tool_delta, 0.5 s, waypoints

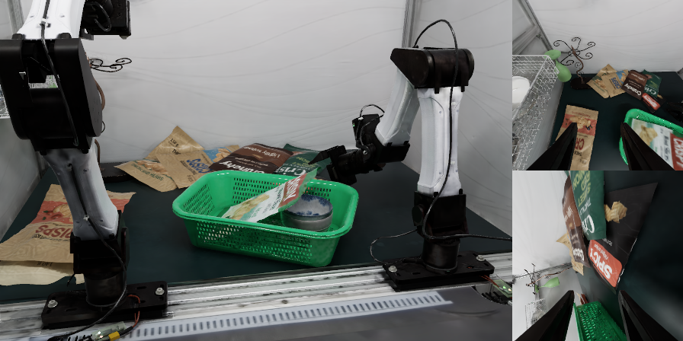R 163 438 1120, -66 47 58, 34 88 -33, 58. L -289 66 914, -10 52 85, 99 0 12, 56. Camera 507, 0 36 93, 100 0 0

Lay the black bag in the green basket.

R512506514506504501499 L500500500500500500501
